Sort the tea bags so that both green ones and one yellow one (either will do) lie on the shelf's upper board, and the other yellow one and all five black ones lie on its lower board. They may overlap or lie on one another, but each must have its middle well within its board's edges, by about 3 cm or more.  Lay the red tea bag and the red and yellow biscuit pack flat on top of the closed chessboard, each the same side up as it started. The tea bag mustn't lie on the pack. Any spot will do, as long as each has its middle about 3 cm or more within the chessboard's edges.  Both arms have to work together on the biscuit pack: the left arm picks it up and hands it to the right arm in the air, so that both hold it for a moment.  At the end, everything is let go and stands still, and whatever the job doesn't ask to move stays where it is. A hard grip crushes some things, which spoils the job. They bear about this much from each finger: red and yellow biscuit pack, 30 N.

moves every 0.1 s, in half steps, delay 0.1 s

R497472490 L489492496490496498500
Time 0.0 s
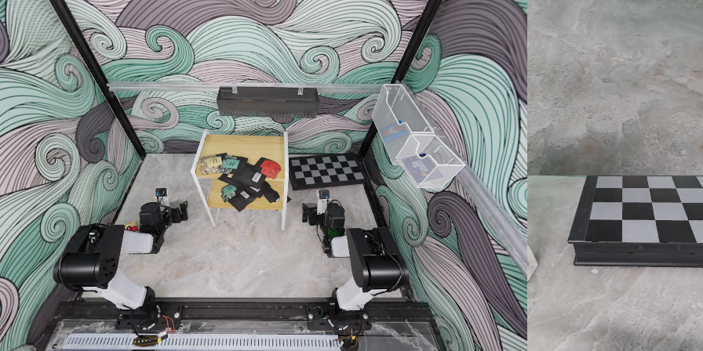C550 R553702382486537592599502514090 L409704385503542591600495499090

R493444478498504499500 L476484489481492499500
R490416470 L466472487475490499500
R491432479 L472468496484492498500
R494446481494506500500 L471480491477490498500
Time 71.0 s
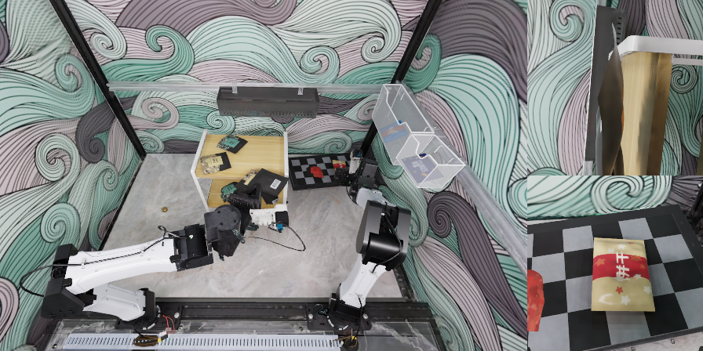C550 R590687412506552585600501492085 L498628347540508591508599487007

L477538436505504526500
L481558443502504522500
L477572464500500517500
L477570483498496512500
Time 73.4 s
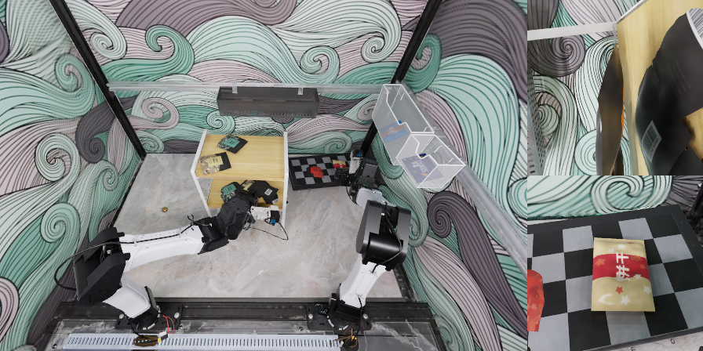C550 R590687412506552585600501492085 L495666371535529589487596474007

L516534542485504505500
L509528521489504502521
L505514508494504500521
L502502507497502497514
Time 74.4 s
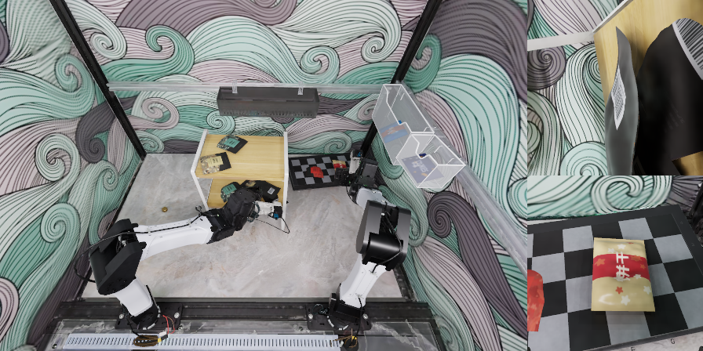C550 R590687412506552585600501492085 L497671376535536586483593468028

L484488453
L482482457500496494500
L476486457500496496500
L480488469500496496500
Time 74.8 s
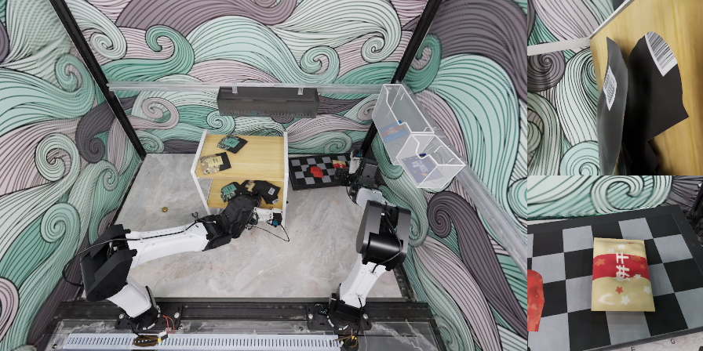C550 R590687412506552585600501492085 L497671369537536586482593468028

L480490475500494496500
L480492480500494496500
L481496476
L481492478
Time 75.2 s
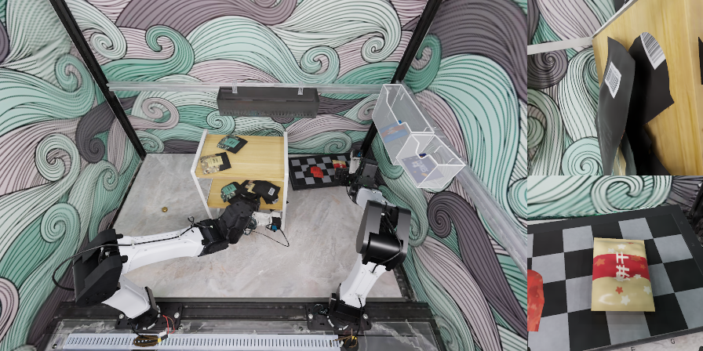C550 R590687412506552585600501492085 L496669365536536586483593468028

L482490480501496496500
L482490480501496496500
L482492480
L484494485
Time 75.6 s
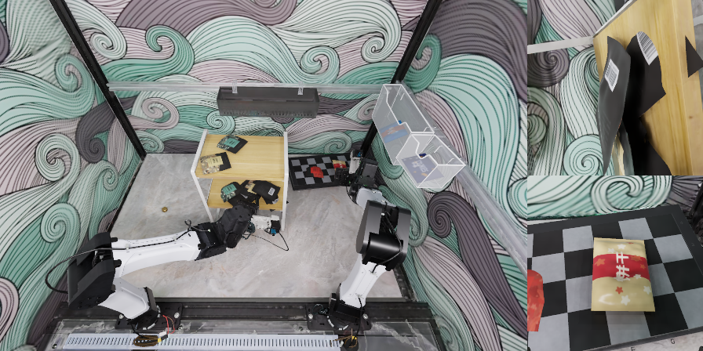C550 R590687412506552585600501492085 L495668362537535586483593469028

L484494492
L487498495
L486500497
L487498495
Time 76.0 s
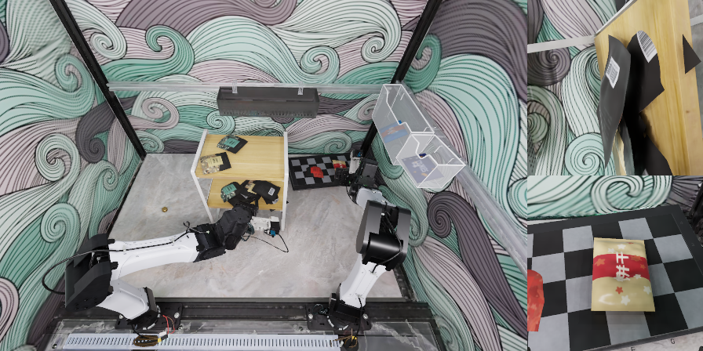C550 R590687412506552585600501492085 L494668361536535586483594469028

L489498496
L489498496
L488496498
L488498498
L488496498
L489496496
L488496498
L488498498
L488496498
L458502499495482496495
L426508502490468498495
L431508502492470499494
L419512505489462500494
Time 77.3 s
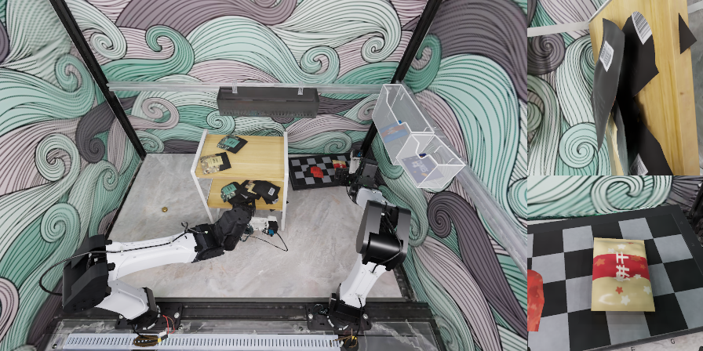C550 R590687412506552585600501492085 L491668360531537588485593466023

L410518506487456501494
L411528513487458501494
L419526521490462498494
L444526530497472497494
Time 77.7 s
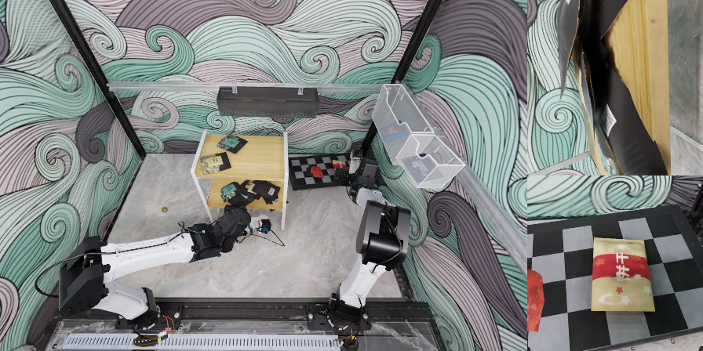C550 R590687412506552585600501492085 L481673361515543589488590458014

L464534533500482496495
L476544536499490497495
L481550540499492497495
L482534540
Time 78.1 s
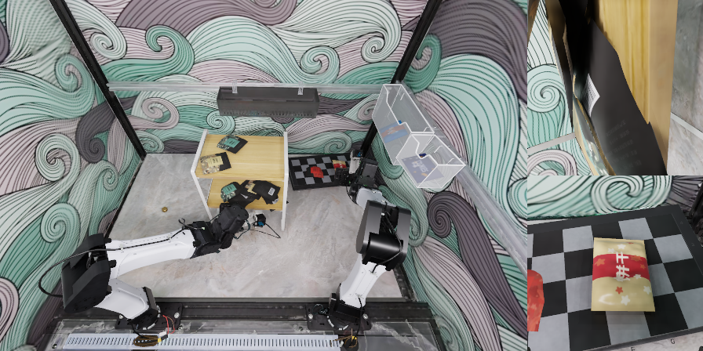C550 R590687412506552585600501492085 L475677365507544589492590456002

L483518539
L476520536
L473520532
L471520532
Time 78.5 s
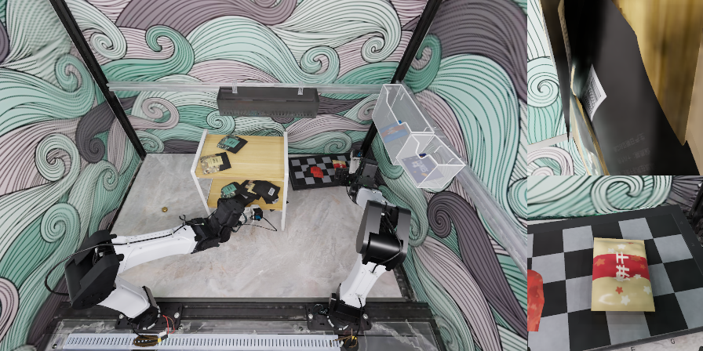C550 R590687412506552585600501492085 L472678372506543590496590458000

L472520530
L470520529
L469520527497504503500
L478520517497504503500
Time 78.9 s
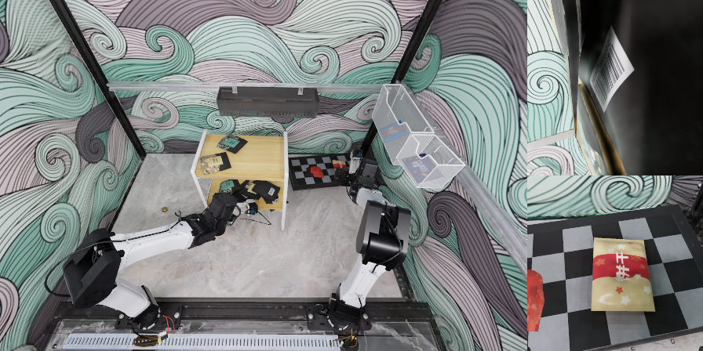C550 R590687412506552585600501492085 L468678377506543590496591458000

L486520508
L500494477
L504474450
L501458430497504497506
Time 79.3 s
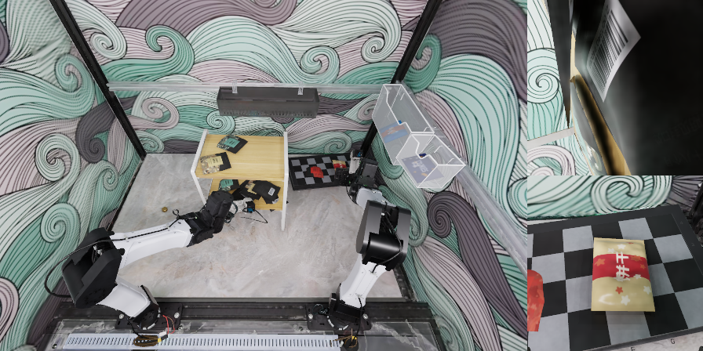C550 R590687412506552585600501492085 L467678378506543590495590457000

L496444419497502492506
L478452429495502479516
L466472438491504469515
L460488442486508458522
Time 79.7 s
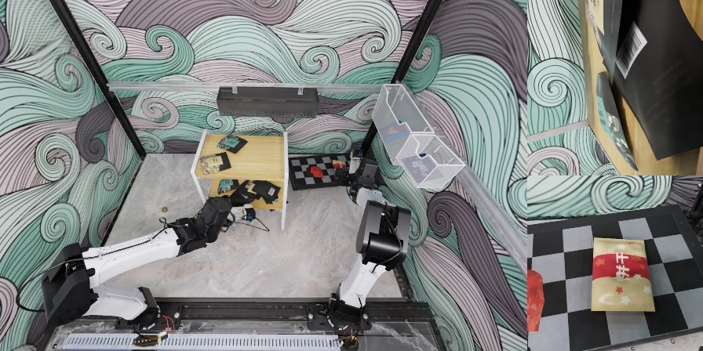C550 R590687412506552585600501492085 L468669366513542590498590457012

L466502438483514455515
L468506443482516452522
L471504446481518448515
L470506454481520448522
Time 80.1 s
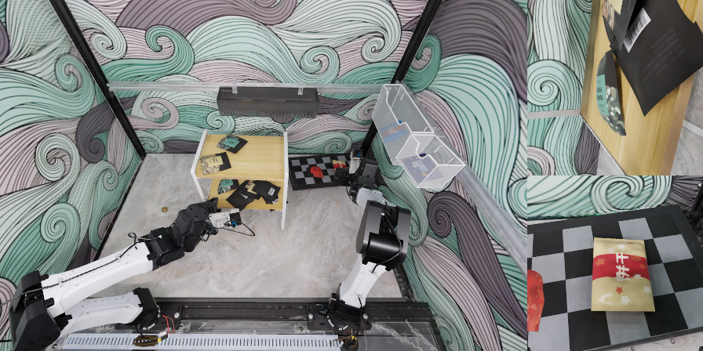C550 R590687412506552585600501492085 L462666357527542587515587453040

L470504461481522448515
L457508473477522453518
L445508481472526455510
L461512485474526467506
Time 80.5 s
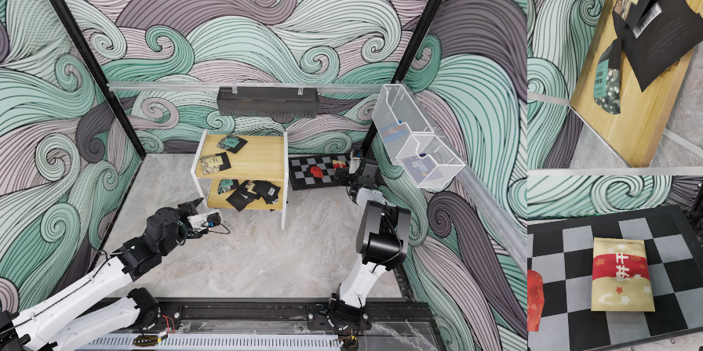C550 R590687412506552585600501492085 L452665354541539583533578447065

L468518490475530471510
L472524494474536473510
L454522504473534470506
L475514497481530478500
